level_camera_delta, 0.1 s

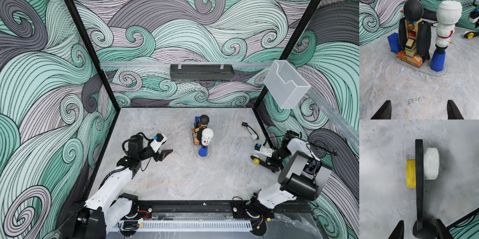R 523 805 373, -3 100 10, 61 -6 79, 35. L -64 686 403, 76 36 54, 58 0 -82, 64. Camera 869, 0 75 66, 100 0 0

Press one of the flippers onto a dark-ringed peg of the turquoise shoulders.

R500519502500500499499 L500500500500500500501
